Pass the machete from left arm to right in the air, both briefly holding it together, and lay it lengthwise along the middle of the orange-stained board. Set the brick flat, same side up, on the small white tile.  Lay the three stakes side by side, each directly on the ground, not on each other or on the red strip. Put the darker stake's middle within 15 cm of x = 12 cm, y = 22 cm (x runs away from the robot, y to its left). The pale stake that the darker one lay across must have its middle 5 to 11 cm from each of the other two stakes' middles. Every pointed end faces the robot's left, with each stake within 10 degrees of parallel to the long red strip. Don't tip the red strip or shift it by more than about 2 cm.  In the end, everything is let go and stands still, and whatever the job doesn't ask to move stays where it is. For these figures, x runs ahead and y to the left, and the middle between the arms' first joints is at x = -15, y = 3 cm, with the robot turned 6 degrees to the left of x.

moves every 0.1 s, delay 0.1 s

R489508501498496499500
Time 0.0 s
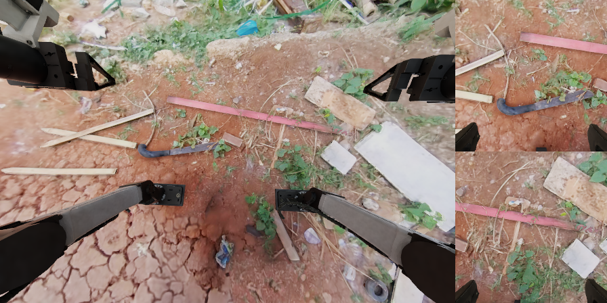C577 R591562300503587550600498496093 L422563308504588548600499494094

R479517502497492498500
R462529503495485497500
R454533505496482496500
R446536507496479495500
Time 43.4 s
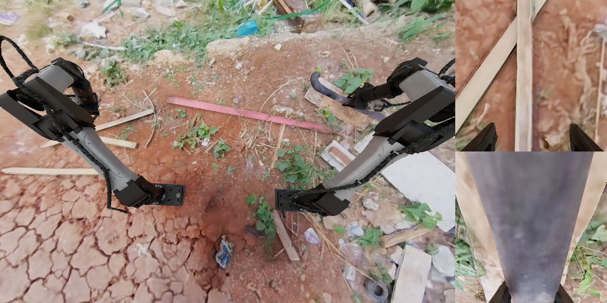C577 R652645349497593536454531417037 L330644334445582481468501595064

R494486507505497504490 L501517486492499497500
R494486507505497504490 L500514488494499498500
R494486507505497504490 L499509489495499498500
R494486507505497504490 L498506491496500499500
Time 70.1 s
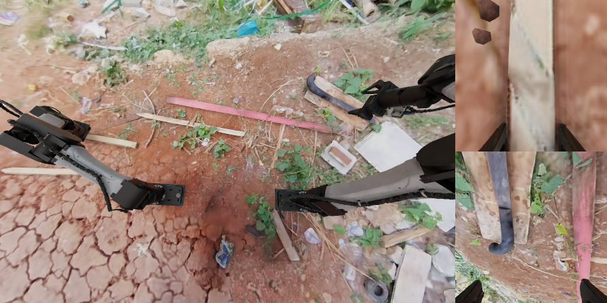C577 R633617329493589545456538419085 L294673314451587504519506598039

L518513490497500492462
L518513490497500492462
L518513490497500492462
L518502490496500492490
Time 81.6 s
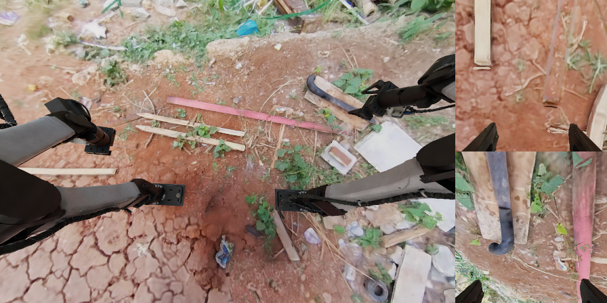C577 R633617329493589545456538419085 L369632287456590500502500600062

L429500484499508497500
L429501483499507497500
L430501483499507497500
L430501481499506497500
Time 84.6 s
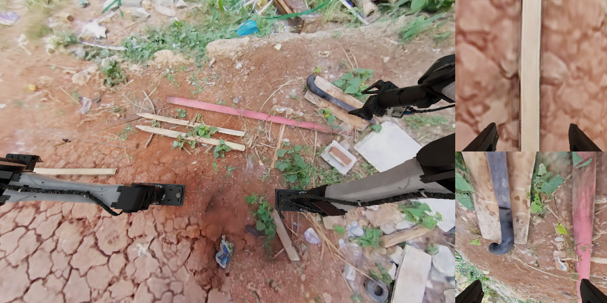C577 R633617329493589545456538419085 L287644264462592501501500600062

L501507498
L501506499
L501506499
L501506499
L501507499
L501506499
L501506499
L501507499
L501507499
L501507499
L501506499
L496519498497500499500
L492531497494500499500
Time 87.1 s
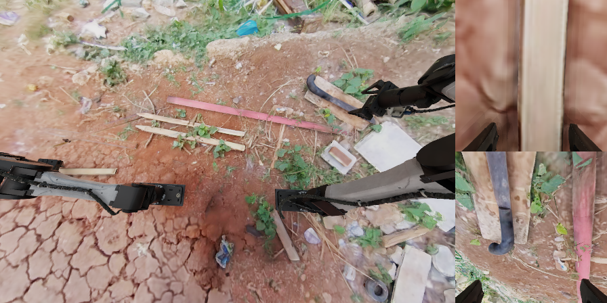C577 R633617329493589545456538419085 L281668261464593491501510600062

L497517502
L499521501
L501524501
L503528500
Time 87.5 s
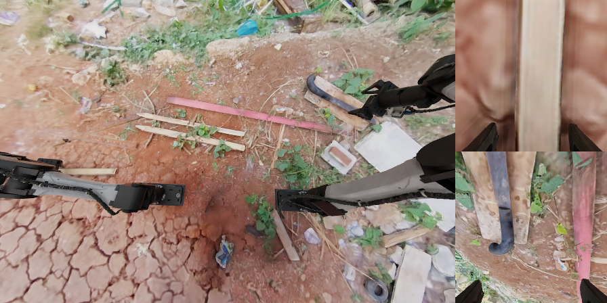C577 R633617329493589545456538419085 L279668262462592491501510600062

L505532500
L507535501
L509523500500501496500
L512511499500500495500
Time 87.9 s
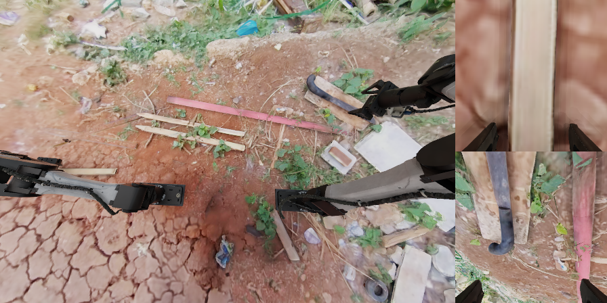C577 R633617329493589545456538419085 L277668263459591491501511599062

L513511498500500495460
L513512498500500495460
L512511499501501495460
L512511499501500495462
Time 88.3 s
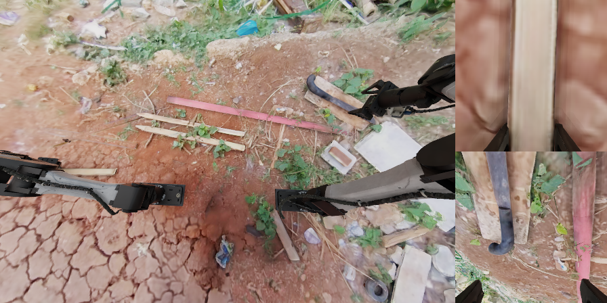C577 R633617329493589545456538419085 L277668263459591490501512599039

L512511499501500495462
L512511499501500495462
L512500499501500495490
L512489499501500495490
L515478498501500495490
L517466498501500495490
L521449498501500496490
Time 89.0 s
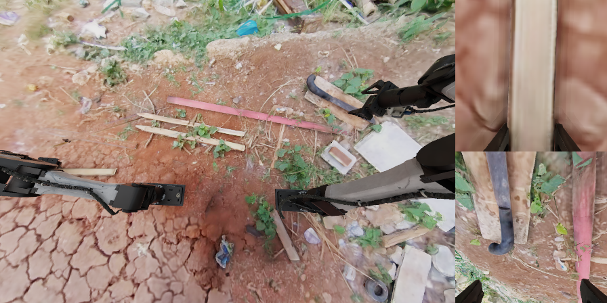C577 R633617329493589545456538419085 L279667263460591490502511599039

L522435497
L521429497
L514426499502500503490
L505452501502500505490
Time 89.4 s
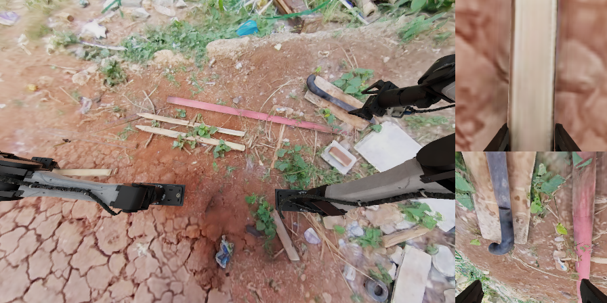C577 R633617329493589545456538419085 L287657261467594489503512599039

L499482502502500505490
L498496502502500504490
L498498502501500503490
L495492502502500504490
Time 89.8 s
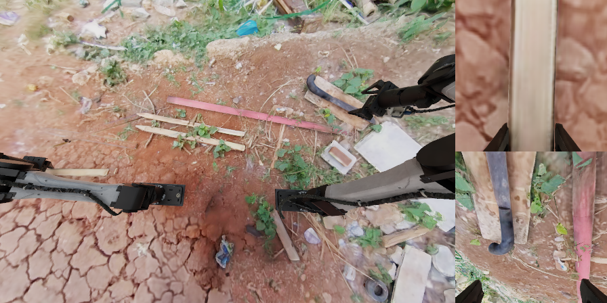C577 R633617329493589545456538419085 L289652261467594490503512599039

L492489503502500505490
L493490503502500505490
L494490502501499504490
L494490502501499504490
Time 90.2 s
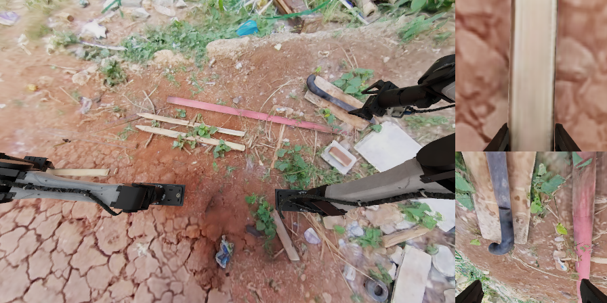C577 R633617329493589545456538419085 L288653261466594490503512599039

L494489502501499504490
L494490502501500504490
L494490502501499504490
L494489502501499504490
L494489502501499504490
L494490502501499504490
L494489502501500504490
L506483505502500504490
L518477507502500504490
L537467511502501504490
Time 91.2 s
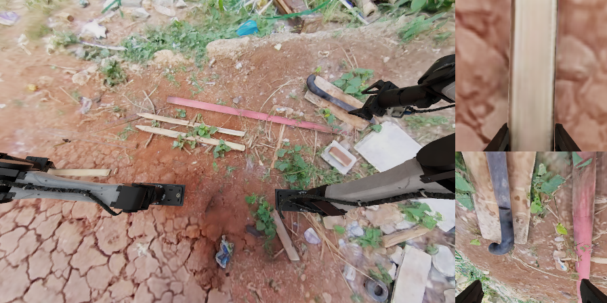C577 R633617329493589545456538419085 L293656260469595489503512599039

L542450516503501508490
L546440524504502512490
L549443527505502513490
L554456526505502512490
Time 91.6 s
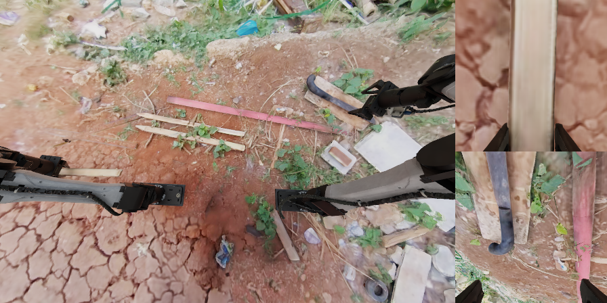C577 R633617329493589545456538419085 L311649262472595490507512599039

L558469522504500511490
L561478520504500510490
L561481520504499509490
L560481520504499510490
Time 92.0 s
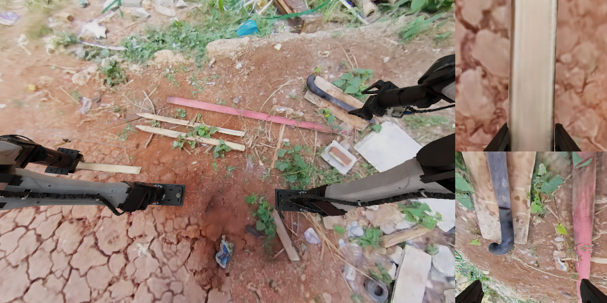C577 R633617329493589545456538419085 L339644269470595493512511599039

L559481520505498510490
L561483519505498510490
L563486517504497509490
L565488516504497508490
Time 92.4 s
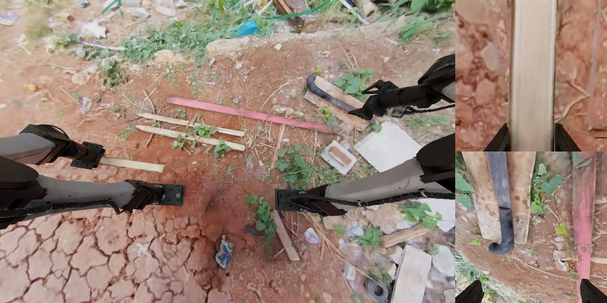C577 R633617328493589545456538419085 L360642275466594496516510598039

L567490515504496507490
L569492511503495505490
L570494508503493504490
L571496505502492504490
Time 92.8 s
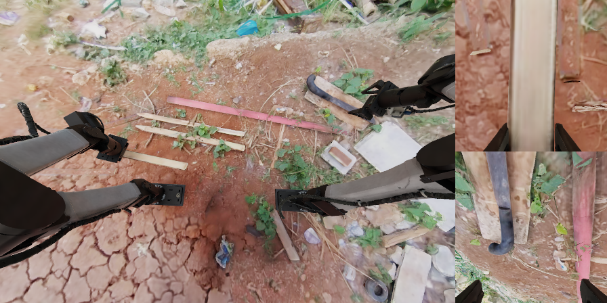C577 R633617328493589545456538419085 L387640283463593502523507597039

L571496503502491504490
L570496501501491504490
L568496500502490504490
L566497501501489504490
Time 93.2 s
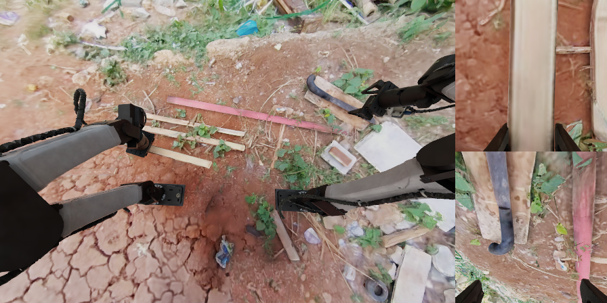C577 R633617328493589545456538419085 L410640288463593506528505596039

L565498504502489505490
L557510504502489505490
L550521502503490505490
L522533491501491506490
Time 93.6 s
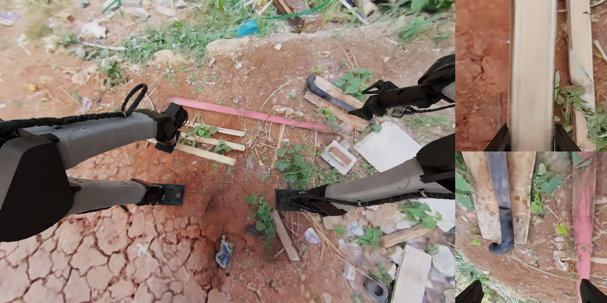C577 R633617328493589545456538419085 L434643292462592507529505596039

L501540486500493507490
L487535483500495508490
L483530481498497509490
L483522484499498509490
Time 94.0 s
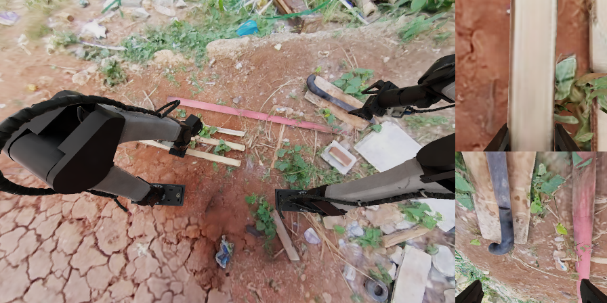C577 R633617328493589545456538419085 L437657287457590501523510597039

L483519486499499509490
L497509503504499502490
L510500519508499496490
L511495520508499495490
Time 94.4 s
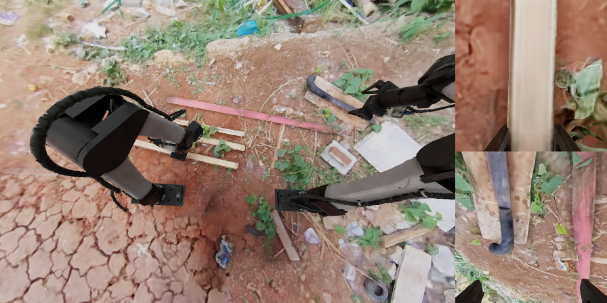C577 R633617328493589545456538419085 L436662287455589501522510597039

L507494513505499497490
L501494502
L497494495
L497494495
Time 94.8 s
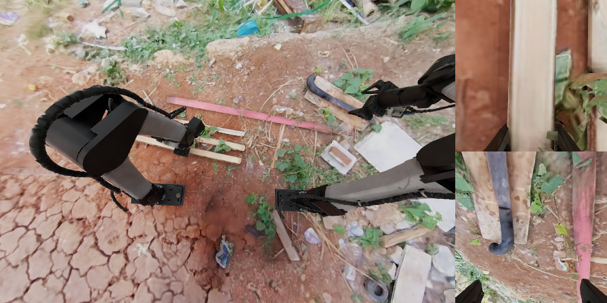C577 R633617328493589545456538419085 L440662292459591507522503597039

L497494495
L497494495
L497494495
L497494495
L496494495
L497495495
L497497496
L497499495
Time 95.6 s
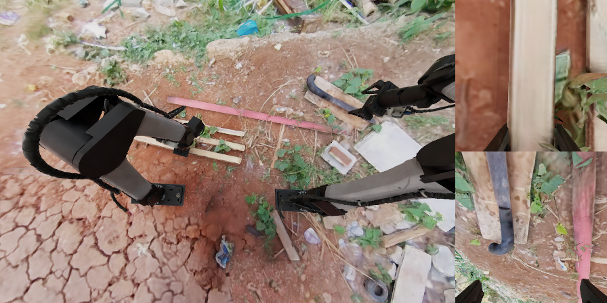C577 R633617328493589545456538419085 L440661292459591507522503597039

L496499496
L497499496
L497499496
L497499496
L497499496
L497499496
L497499496
L497499496
L497499496
L497499497
L497499497
